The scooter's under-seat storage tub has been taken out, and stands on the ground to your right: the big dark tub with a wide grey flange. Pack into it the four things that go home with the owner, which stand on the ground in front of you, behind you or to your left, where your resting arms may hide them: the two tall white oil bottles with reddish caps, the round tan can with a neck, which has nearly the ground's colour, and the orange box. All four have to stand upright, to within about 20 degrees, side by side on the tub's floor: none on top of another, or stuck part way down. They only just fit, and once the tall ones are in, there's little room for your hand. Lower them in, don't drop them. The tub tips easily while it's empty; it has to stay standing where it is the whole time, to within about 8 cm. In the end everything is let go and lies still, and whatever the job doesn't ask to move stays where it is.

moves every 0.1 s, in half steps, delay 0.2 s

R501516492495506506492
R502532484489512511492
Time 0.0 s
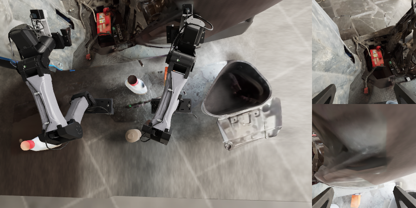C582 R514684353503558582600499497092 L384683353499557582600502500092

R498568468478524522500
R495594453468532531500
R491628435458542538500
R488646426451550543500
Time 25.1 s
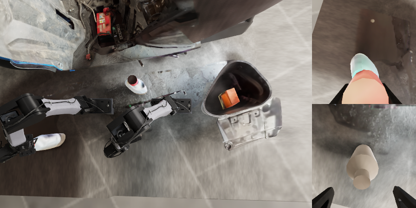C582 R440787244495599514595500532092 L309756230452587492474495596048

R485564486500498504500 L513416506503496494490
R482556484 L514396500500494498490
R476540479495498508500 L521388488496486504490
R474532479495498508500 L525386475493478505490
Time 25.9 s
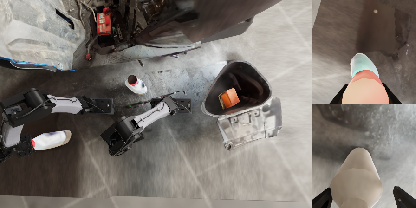C582 R441803244498599516594497533092 L318745230463593492463493593048

R487516491 L664488432492412503490
R485508488 L668508436494408501490
R485502488 L661514441492410503490
R485500488 L649508442487412507490
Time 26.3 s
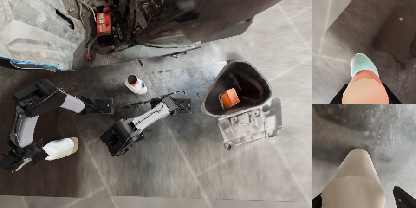C582 R442807244498599516594496533092 L337740220468592477435496576048

R487500491 L621496443481424508490
R487500493 L597488440477436510490
R489500493 L562482446475456509490
R492500497 L541480456477468510490
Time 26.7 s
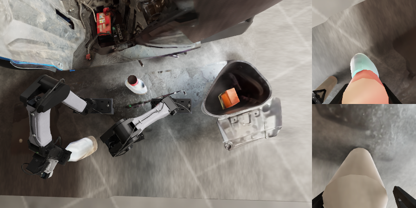C582 R441807244498599516594497533092 L364747217486595472408498539048

L520476466477482508490
L507476473479488506490
L503476476481492504490
L503474476481492504490
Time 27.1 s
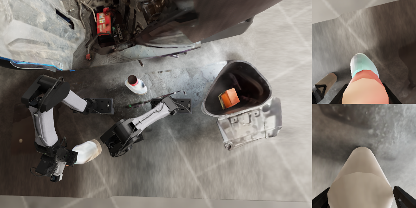C582 R440807243496599515594498533092 L373749213490594468403498522048

L503476476481494504490
L502476478481494504490
L503476476484494502490
L500480478486494502490
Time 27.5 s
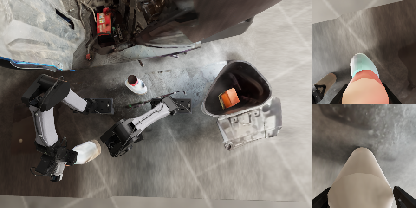C582 R440807243496599516594499533092 L373748213490594466402497522048

L500488480490496501490
L502492486494498499490
L501496492
hold
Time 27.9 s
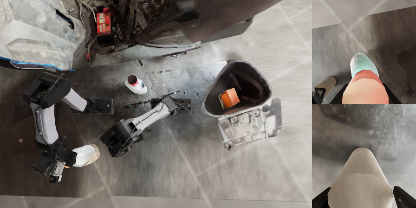C582 R440807243496599516594499533092 L373746211489591461402497520048

hold
hold
hold
R500500500500500500460
R500500500500500500460
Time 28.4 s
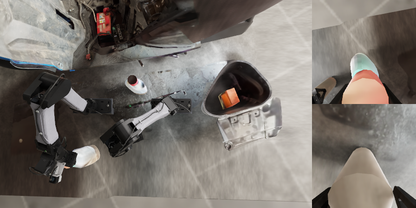C582 R440807243496599516594499533092 L373746210490591460402497519048

R500500500500500500460
R504502502500500498460
R506502503500500498460
R506502503500500498460
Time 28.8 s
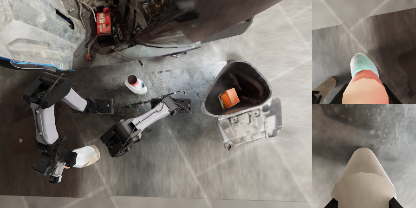C582 R439807243495599515594500533050 L373746210490591460402497519048

R506502503500500498460
R506502503
R506502503
R506502503
R506500503
R506502503
R506502503
R506500503
R506500503
R506500503
R506500503
R506500503
R504502502
hold
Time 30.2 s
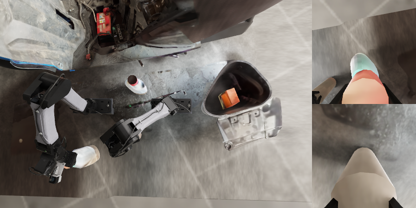C582 R439807243495599515594500533050 L373746210490591460402497519048

hold
hold
R502500500500500498540
R502500500500500498540
R502500500500500498536
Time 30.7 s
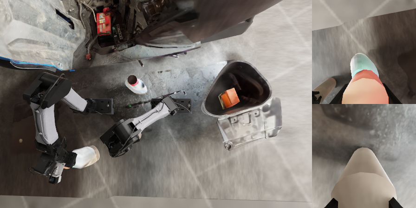C582 R439807243495599515594499533053 L373745210490591460402497519048

R494498495500500502506
R492496495
R492496495
R492496497
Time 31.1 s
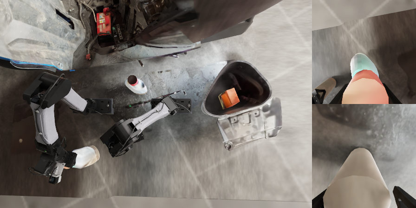C582 R441807243497599516594498533092 L373745210490591460402497519048

R492496497
R492496497
R492496497
R492496497
R492496497
R492496497
R494496497
R494496497
R496498500
R496498500
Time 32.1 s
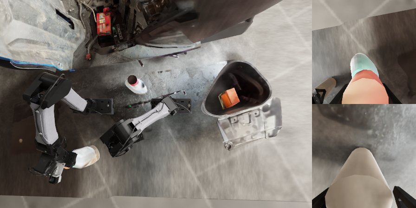C582 R440807243496599516594498533092 L373746210490591460402497519048

hold
hold
R498498500500500500481
R500498500500500500481
R500498500500500500490
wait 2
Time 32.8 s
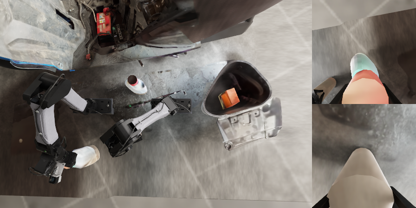C582 R440807243496599516594498533074 L373746210490591460402497519048

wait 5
R498498498498500500519
R498498498498500500519
R498498498498500500510
hold
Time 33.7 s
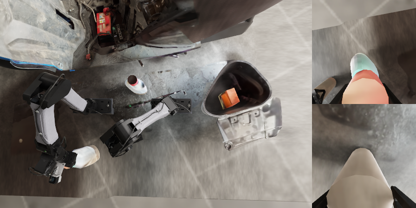C582 R440807243496599516594498533087 L373746210490591460402497519048

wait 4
R498500496
R495504493
R497508494
R496510496
R500512498
R502512500
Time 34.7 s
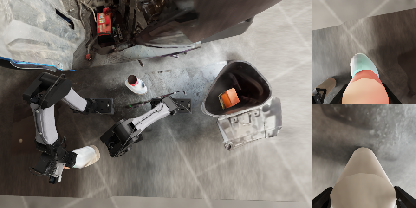C582 R439807242495599515594499533092 L373746210490591460402497519048

R504512500
R504512500
R506512501
R504512500
R506512503
R508512505
R508510505
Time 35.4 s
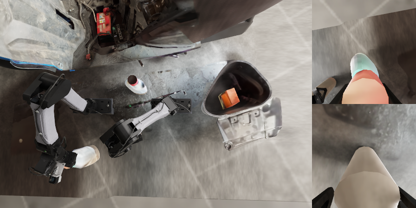C582 R438807242495599515594500533092 L373746210490591460402497519048

R506508503
hold
hold
hold
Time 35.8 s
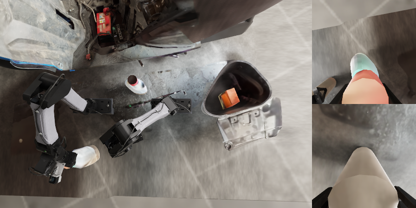C582 R439808242497599515594498533092 L373746210490591460402497519048

hold
R496504500
R494506499
R496506500
R496502498
R494500497500498502478
R494500497500498502478
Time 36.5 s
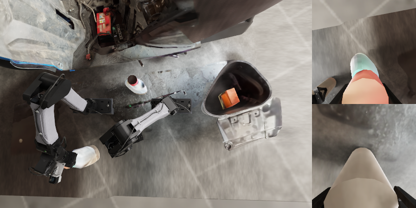C582 R440809243497599516594498533092 L373746210490591460402497519048

R496500498500498502488
R496500498
hold
hold
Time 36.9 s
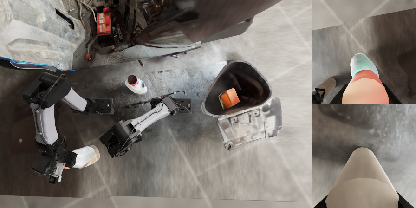C582 R439809242496599515594498533070 L373746210490591460402497519048

hold
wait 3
R500500502500500500460
R500500502500500500460
R500500502500500500460
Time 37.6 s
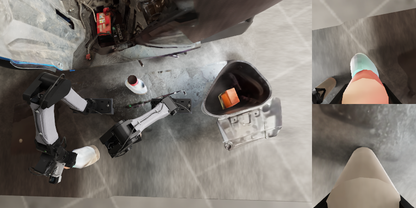C582 R439809242496599515594499533061 L373746210490591460402497519048

R500500500500500500460
R500500500500500500460
hold
hold
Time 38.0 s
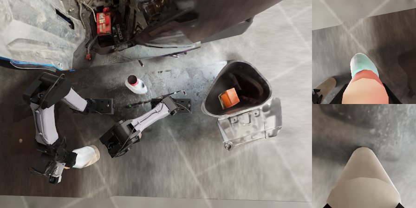C582 R439809242496599515594499533052 L373746210490591460402497519048

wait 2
R504490502502500498490 L498510496496498502490
R508478505502500496490 L497522490492496503490
R511452507505502494490 L499542492492496503490
R513426509505502492490 L501560494494496503490
R522386521503510490490 L502558498496496504490
R521350526501516490490 L502548500
R523324547501530490490 L500532500496498502490
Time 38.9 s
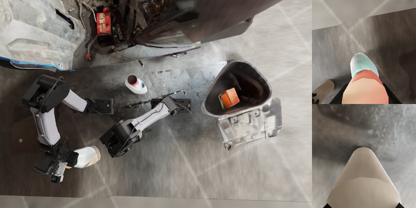C582 R440807243498599516594496533052 L373751210490591460402497519048

R528316572501544490490 L500524498496498502490
R541318599505550489490 L498514496494498503490
R558326617508552485490 L500512498494496503490
R567334624508552481490 L500510502
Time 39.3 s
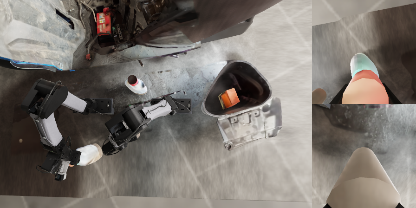C582 R439787246499599513597497525052 L373756211490592462402498519048

R573338625508550481490 L502512504
R577340623506552483490 L504512504
R580338617504554484490 L505512507
R578338613501556488490 L504510504
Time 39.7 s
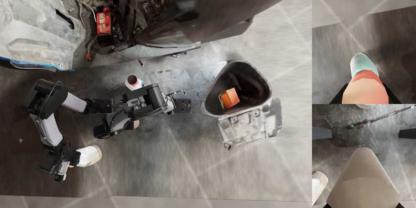C582 R442760265505599513600496496052 L373756210490591460402497519048

R577336609501560492490 L502504502
R585344610501562494490
R595350609498564496490 L499496494
R611372607500566498490 L499496494
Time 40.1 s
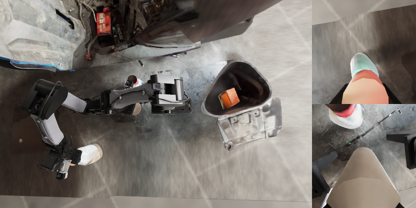C582 R448738284509599511594495465052 L373758212490591460402497518048

R622390602500566498490 L500496496
R641424590498566496490
R652448581498566496490
R660468564498566496490
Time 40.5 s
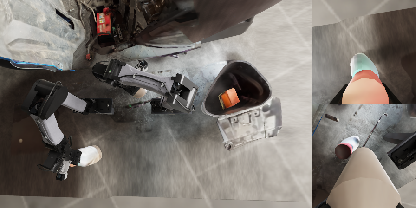C582 R457723302509599508575498434052 L373757210489590459402496517048

R660478550498564496490
R661488534498562496490
R660496526499562494490
R663498518500562496490
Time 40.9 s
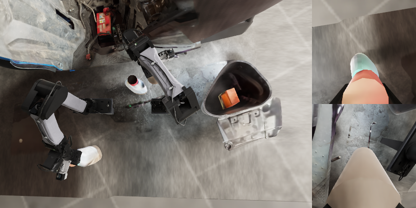C582 R482719320512599501534497406052 L373757210489590458402497517048

R665498520505564494490
R668504525505564494490
R672506529505564494490
R676502531509562493490
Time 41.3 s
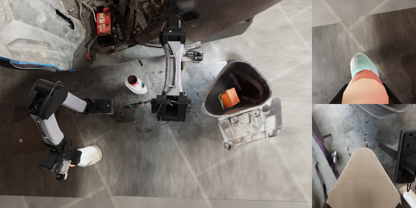C582 R509721324510599493490494401052 L373757210489590458402497517048

R679496534513562489490
R680494528511560487490
R679498522507558489490
R676500513505556490490
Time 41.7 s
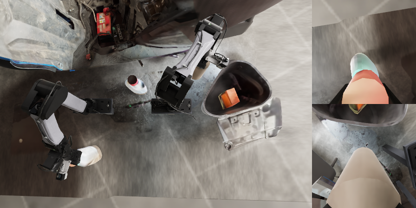C582 R533726327505599487457490410052 L373757210489590458402497517048

R673500505503556490490
R667500498503554490490
R662500494501554490490
R636498491501546492490
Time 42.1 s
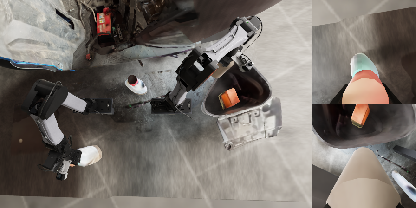C582 R565732330500599486429490430052 L373758211490591459402497517048

R610494488499540494490
R568482483498528496490
R540474484498520496490
R512464483498514498490
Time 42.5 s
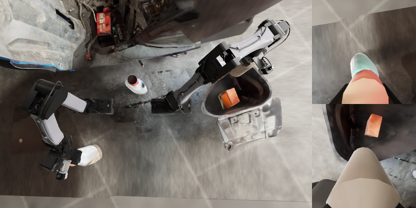C582 R590739332501599488416494446052 L373758211490591459402497517048

R500460484498510498490
R496460483498510498490
R496462483498508498490
R498462486498508498490
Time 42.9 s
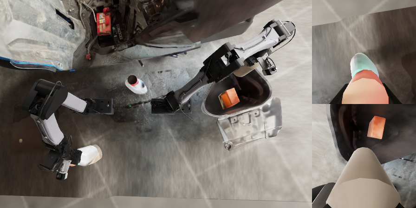C582 R594739331501599488414495449052 L373758211490591459402497517048

R498462486498508496490
R500466486498508496490
R497476488498506496490
R499476492
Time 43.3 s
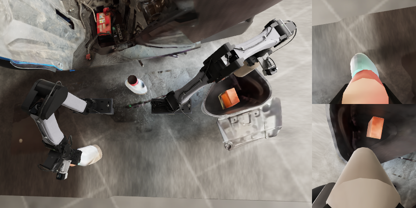C582 R594738331501599487413494450052 L373758211490591459402497517048

R500478496
R502478500
R504480500503500494490
R504480502
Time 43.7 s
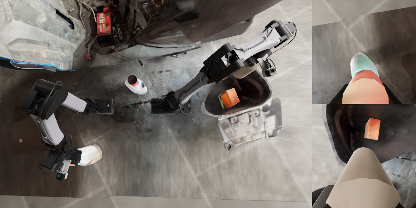C582 R593738329499599485412492453052 L373758211490591459402497517048

R502484502
R502490502
hold
hold
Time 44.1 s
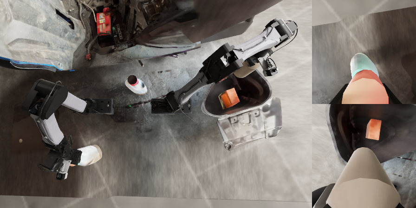C582 R593735329501599486412494453052 L373758211490591459402497517048

R500506502
R500506500
R500506500
R500506500
R500504502
R500504500
R500504500
R500504500
R511516505500498498490 L498500498500500500537
R521528508502498496490 L498500498500500500537
R533560512 L500502500500500500531
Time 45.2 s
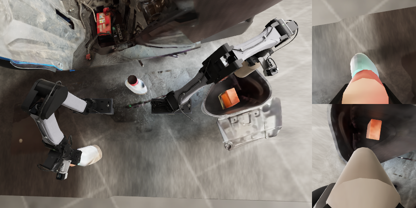C582 R594734329502599486412495453052 L373757211490591459402497517048

R545592513505498494490 L508526519513500495500
R541628511 L515538544523500492500
R532658505 L518532554527500491500
R520672504 L520508560527500491500
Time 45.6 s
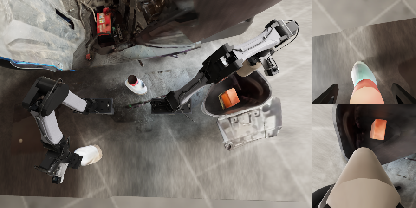C582 R597737330506599489411500454052 L372752206487586451402495518084

R515668506 L521482565525500491500
R513660507 L514446560521504494500
R513656506502496496490 L506428559517506494500
R512656503502496496490 L480438568521518494500
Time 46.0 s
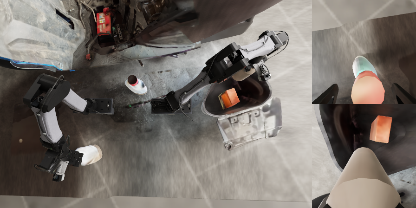C582 R597757329503599487411497454052 L373749210488589455402496518084

R506658499 L455454582525528491500
R501660494 L418476592527546489500
R497658490 L391484595527556489500
R493648487500496502490 L373494593521564488500
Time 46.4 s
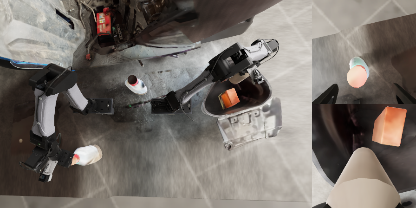C582 R597775329504599488411498454052 L366734213483587454404496527084

R491638487 L364502586517566488500
R487620487 L360518585514566485500
R483606486500494504490 L360524583512566485500
R481588486500494504490 L366522580505562489500
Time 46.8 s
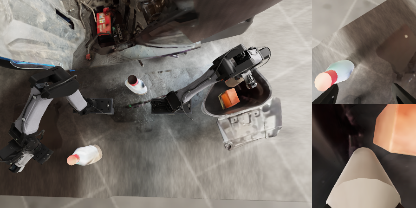C582 R596791328504599487411498454052 L345728222471588462416496555084

R479578488499494506490 L369520572501558490500
R479568490499496506490 L387520562499550494500
R475564489499496508490 L400520549496542496500
R475560489499496508490 L434522535498528496500
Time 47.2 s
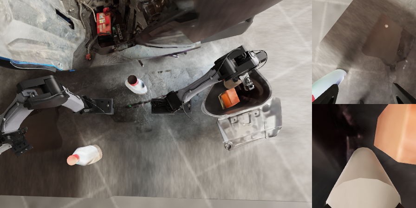C582 R596799327505599487411498454052 L321728234463589473439499580084

R475554491499496508490 L457522525501520494500
R477552491499496508490 L480522516503512492500
R477550491499496508490 L491524509503508492500
R477550491499496508490 L497526508503506492500
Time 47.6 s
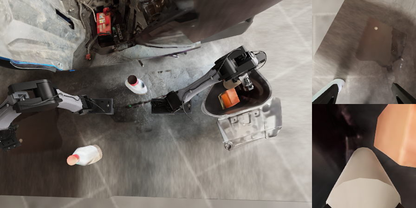C582 R596801327504599487411498454052 L307728240458588477454501589084

R477550491499496508490 L499526508505506492500
R477544493499496506490 L499528508505506490500
R482528496501496506490 L501528508505506490500
R490510499 L501524508505504492500
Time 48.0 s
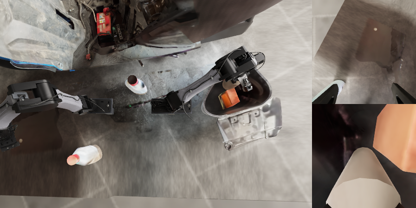C582 R595803326504599486411497454052 L306728240457588477455501589084

L501512508505504494500
L503506508
L503504506
L506504505
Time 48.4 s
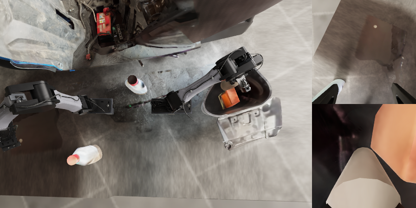C582 R594807325502599486412495452052 L306731241459589479457501590084

R496500502 L506504505
L506504503
L508504503
L506504503
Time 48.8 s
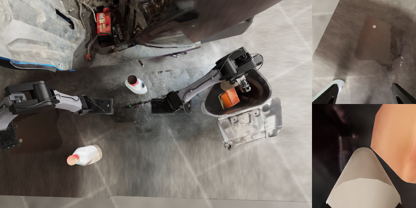C582 R594807325502599487412495452052 L305730241459589480457501591084

L504502500
hold
hold
hold
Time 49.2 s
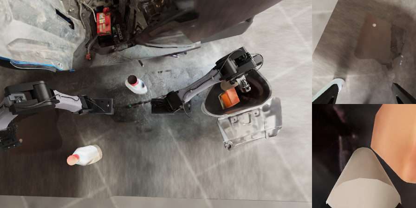C582 R594807325502599487412495452052 L306731241460590481458501591084

hold
R498500500500500500540
R498500500500502500540
R498500498498502500533
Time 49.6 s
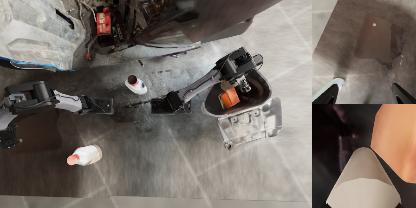C582 R594807326502599487412495452056 L306731241461590481458501591084

hold
R500500496
R500500496
R500500496
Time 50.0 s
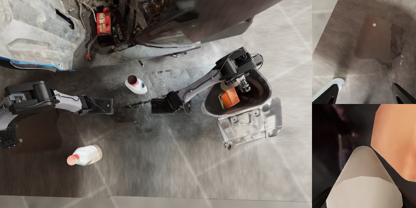C582 R593807326501599488412495452092 L306731241461590481458501591084

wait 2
R496488496
R493478493496500502500
R491450493
R496422496498498502500
R498380498498494502500
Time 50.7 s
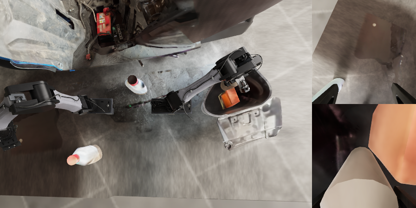C582 R592807325500599486412493453092 L306731241461590481458501591084

R498356500498488500500
R458350493492468501500
R419356487485450506500
R373378482481430512500
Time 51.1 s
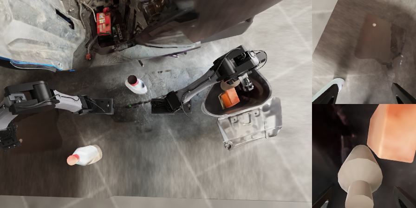C582 R592792325502599486413495451092 L306731241461590481458501591084

R355394486479418512500
R339412478479412512500
R338420476481410512500
R338428474483410510500
